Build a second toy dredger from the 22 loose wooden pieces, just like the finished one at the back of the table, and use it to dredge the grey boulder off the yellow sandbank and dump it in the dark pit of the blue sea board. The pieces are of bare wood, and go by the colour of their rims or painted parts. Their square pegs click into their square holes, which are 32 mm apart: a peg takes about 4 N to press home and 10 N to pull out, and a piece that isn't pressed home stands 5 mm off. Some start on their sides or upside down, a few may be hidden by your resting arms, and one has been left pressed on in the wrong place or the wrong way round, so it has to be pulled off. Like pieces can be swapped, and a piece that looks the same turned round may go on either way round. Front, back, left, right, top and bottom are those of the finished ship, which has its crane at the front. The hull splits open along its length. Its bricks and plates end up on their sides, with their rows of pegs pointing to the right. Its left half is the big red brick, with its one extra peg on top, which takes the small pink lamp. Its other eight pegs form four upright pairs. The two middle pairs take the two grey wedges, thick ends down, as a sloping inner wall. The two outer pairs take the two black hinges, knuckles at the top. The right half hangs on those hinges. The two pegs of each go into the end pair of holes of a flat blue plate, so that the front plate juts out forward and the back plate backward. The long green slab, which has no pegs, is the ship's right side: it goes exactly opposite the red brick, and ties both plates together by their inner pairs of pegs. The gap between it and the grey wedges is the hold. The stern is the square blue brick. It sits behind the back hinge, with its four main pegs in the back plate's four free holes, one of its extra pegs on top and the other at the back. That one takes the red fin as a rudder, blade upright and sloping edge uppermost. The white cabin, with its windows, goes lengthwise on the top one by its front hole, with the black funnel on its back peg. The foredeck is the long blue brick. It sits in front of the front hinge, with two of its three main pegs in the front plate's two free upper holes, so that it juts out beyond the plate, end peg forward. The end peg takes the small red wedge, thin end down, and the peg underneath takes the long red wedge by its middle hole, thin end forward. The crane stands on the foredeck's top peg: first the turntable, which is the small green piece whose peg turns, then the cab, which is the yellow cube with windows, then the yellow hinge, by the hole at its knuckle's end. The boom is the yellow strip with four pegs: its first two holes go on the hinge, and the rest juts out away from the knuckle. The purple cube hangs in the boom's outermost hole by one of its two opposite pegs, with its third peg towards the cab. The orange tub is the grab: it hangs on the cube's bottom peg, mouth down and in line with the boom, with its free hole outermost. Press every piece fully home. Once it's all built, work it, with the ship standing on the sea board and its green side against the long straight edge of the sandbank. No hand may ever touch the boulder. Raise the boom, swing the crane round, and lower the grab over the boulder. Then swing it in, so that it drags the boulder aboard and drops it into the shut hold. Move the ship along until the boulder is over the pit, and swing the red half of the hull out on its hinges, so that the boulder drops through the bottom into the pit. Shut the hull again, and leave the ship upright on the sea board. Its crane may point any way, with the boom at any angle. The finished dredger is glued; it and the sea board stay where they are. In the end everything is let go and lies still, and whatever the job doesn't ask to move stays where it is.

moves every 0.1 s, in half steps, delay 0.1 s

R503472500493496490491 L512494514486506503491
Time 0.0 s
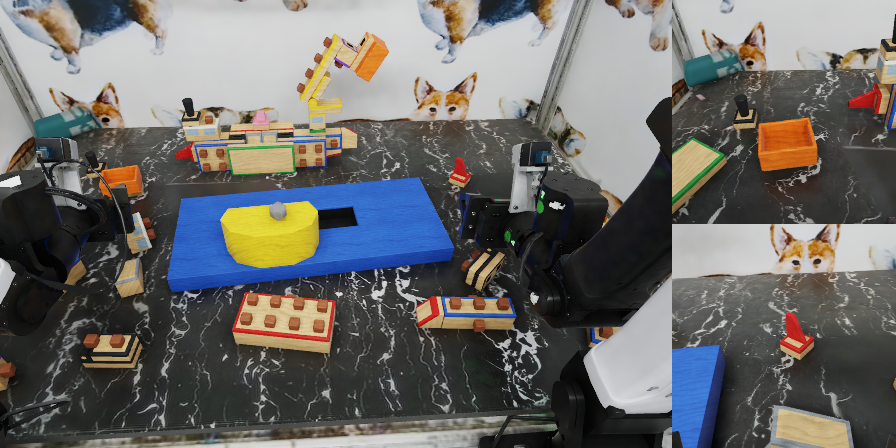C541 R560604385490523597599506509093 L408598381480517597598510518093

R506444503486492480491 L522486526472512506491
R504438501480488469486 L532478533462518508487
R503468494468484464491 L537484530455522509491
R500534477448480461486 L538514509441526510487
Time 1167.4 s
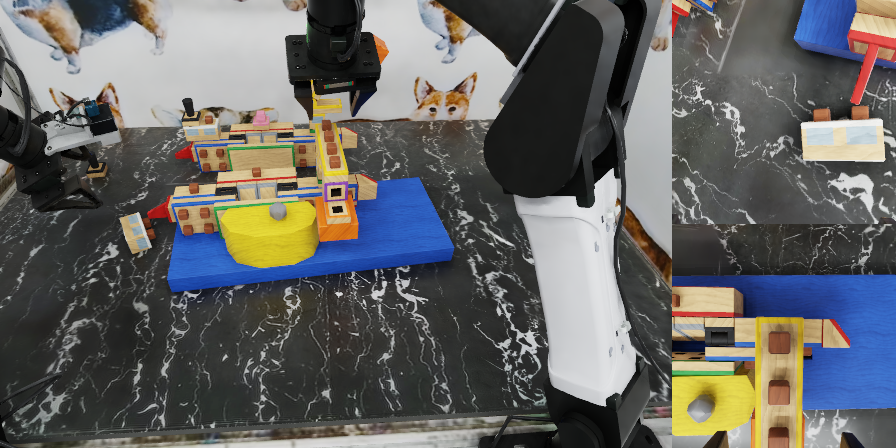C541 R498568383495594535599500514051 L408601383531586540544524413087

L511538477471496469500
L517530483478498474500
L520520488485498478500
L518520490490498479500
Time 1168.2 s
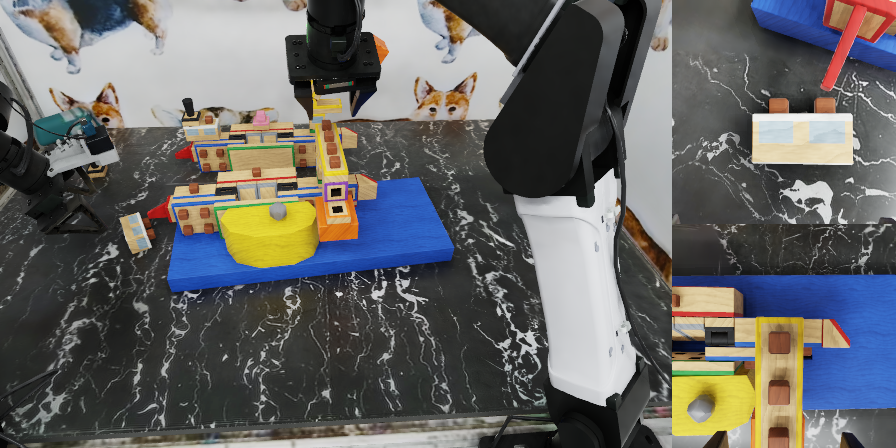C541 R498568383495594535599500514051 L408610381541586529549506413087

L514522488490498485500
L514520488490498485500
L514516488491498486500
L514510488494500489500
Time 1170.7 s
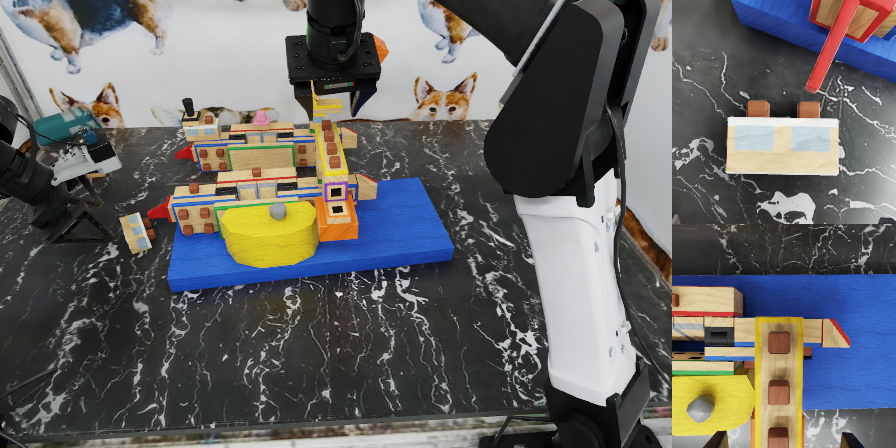C541 R498569383495594535599499514051 L410612379546585526550499414087

L514518508
L524534512
L527544518
L524536515
L517526519
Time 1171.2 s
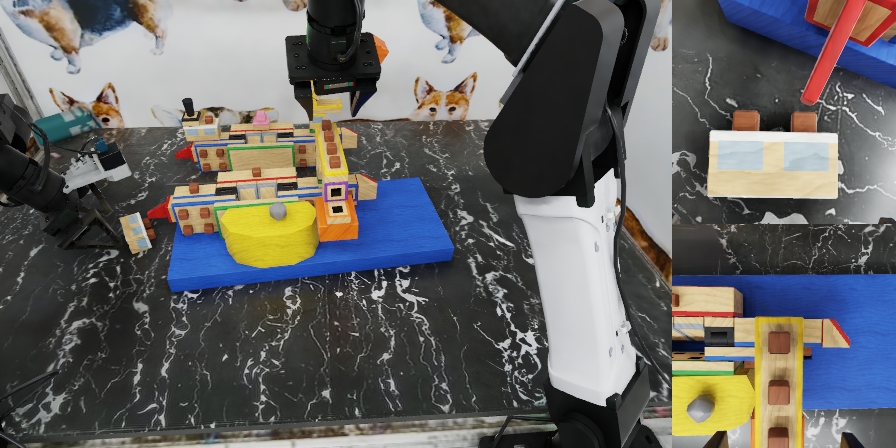C541 R498569383495594535599499514051 L413618380548585523550496414087

L512520520507500501500
L513522518507500501500
L513522515
L512518514
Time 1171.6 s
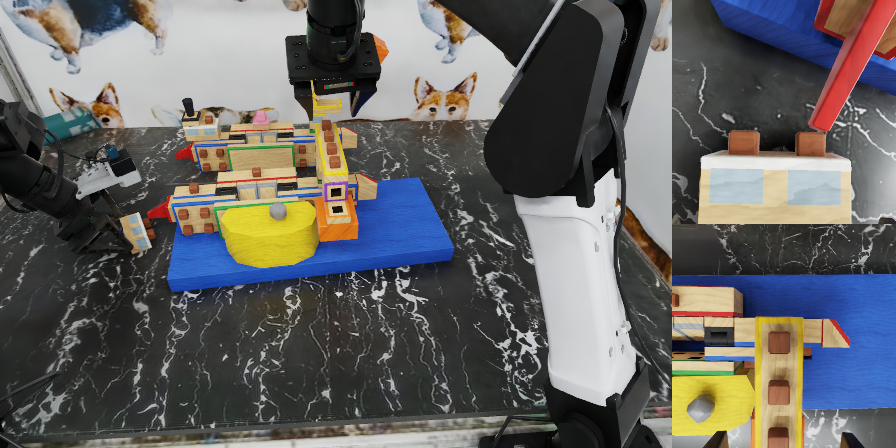C541 R498569383495594535599499514051 L415621381547585525551497414087

L512516514
L510516513
L510516510
L509512508
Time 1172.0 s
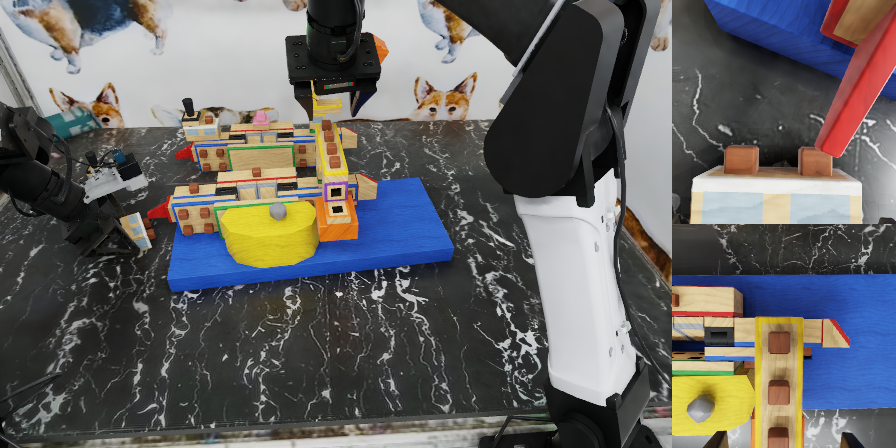C541 R498569383495594535599499514051 L416623382547584525551497414087

L506510508
L504506507
L506506506
L504504504
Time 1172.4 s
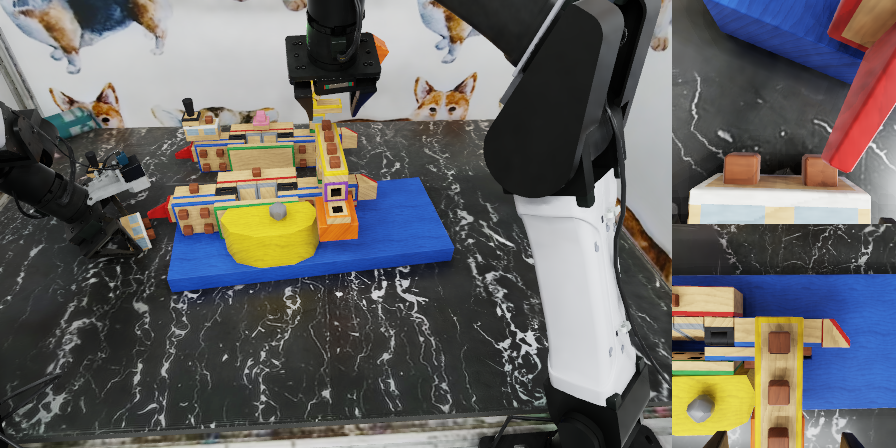C541 R498569383495594535599499514051 L416624383547584526551497414087

L504504504
L504504504
L504504504
L504504504
L504504504
L504504504
L504504501
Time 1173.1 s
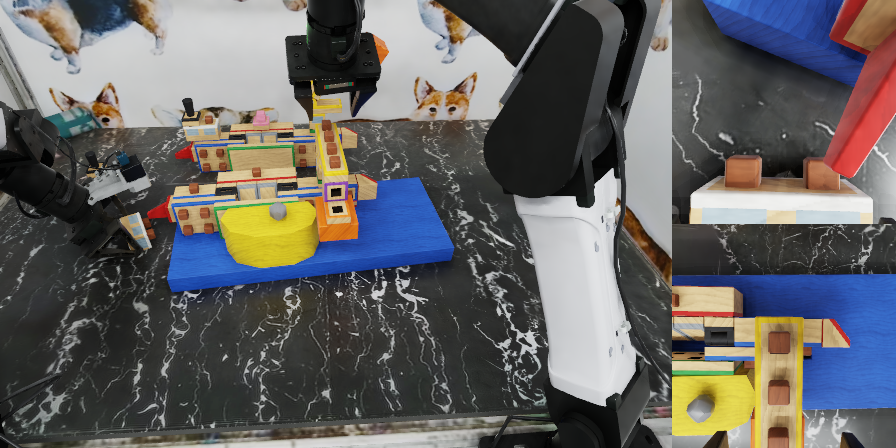C541 R498569383495594535599499514051 L417624383547584526551498414087

hold
hold
hold
hold
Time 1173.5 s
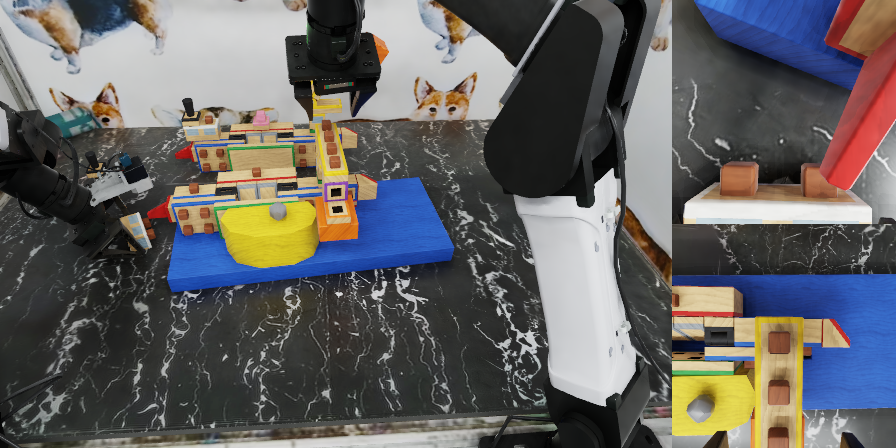C541 R498569383495594535599499514051 L417624383547584526550499414087

hold
hold
L497500500499500501460
L497500500499500501460
L497500500499500501460
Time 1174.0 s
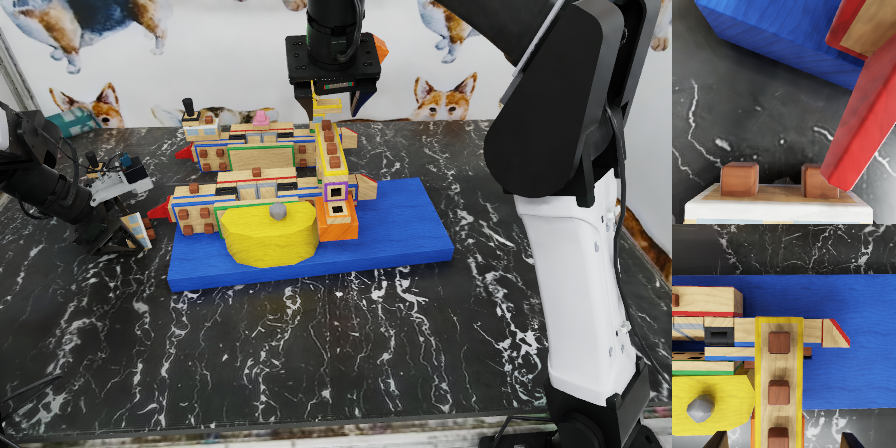C541 R498569383495594535599499514051 L417624383547584526550499414064

L497500500499500501460
L497500500499500501460
L497500500499500501460
L499498501
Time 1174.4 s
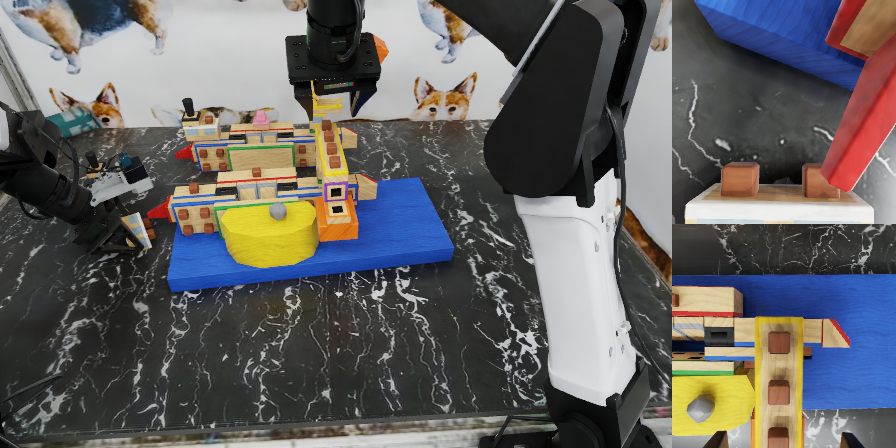C541 R498569383495594535599499514051 L417624383547584526550498414064

L497500500
L497498500
hold
L497488500
L497476500
L499456501
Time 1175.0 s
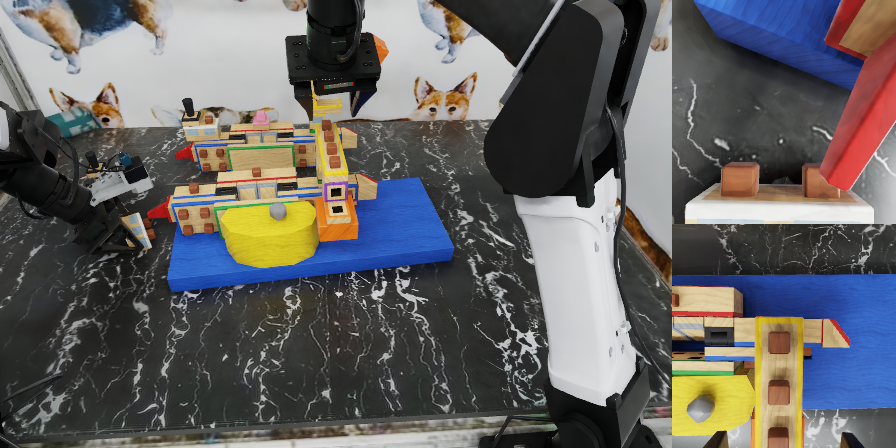C541 R498569383495594535599499514051 L417624383548584525550497414064

L499438504
L473436488
L450440468506500503490
L447450463506500503490
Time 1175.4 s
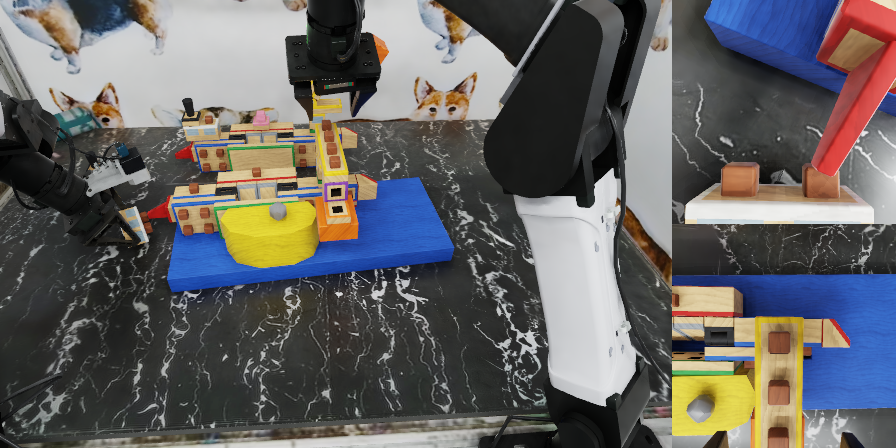C541 R498569383495594535599499514051 L415619382548585523551495414064

L438462454506500503490
L442474444506502503490
L449482443504504501490
L451486436506504500490
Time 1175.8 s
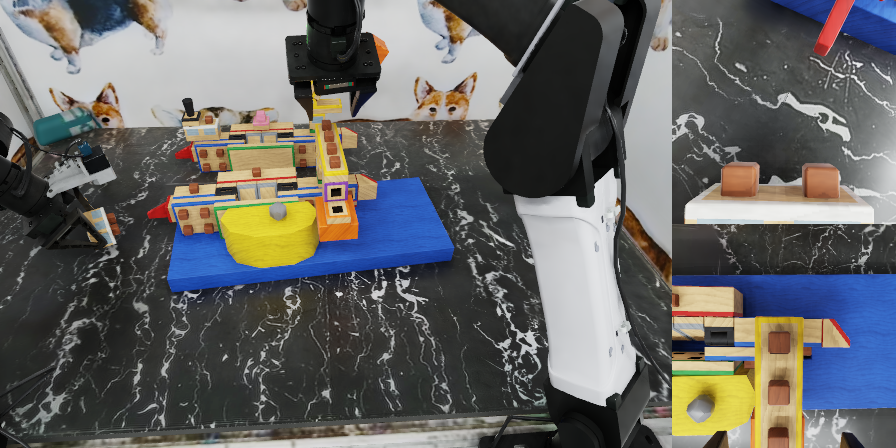C541 R498569383495594535599499514051 L403617374546585525554496416064

L454488433506504500490
L462488436507504498490
L468492438508506500490
L476498447510506498490
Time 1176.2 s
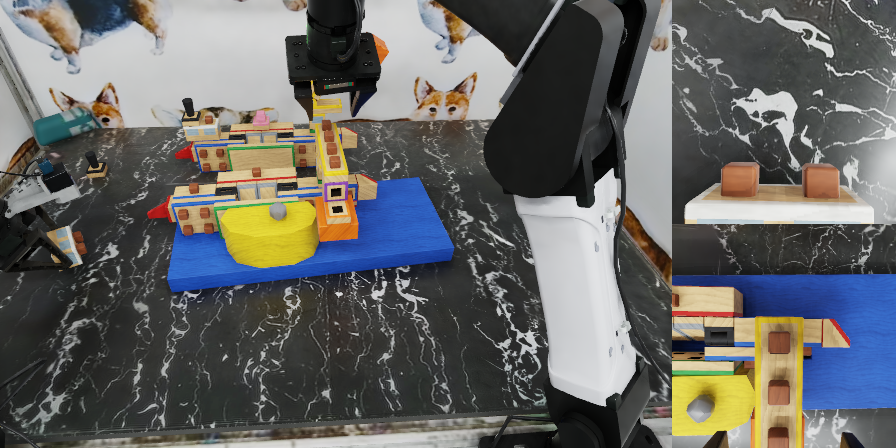C541 R498569383495594535599499514051 L395618364545586525555495417064

L482502449508506497490
L485500458508504497490
L494500475510506498490
L503502486510506498490
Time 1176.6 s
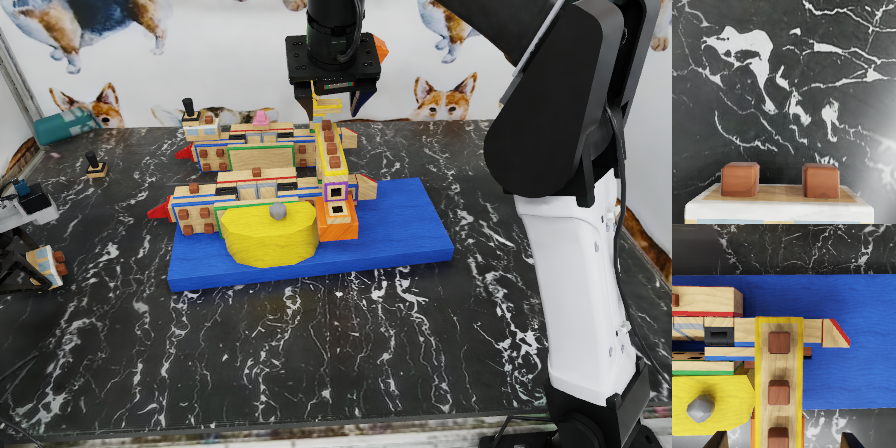C541 R498569383495594535599499514051 L392621358546585524554495416064

L506500497510504498490
L504502501510502498490
L501504504510502498490
L503502503510502498490
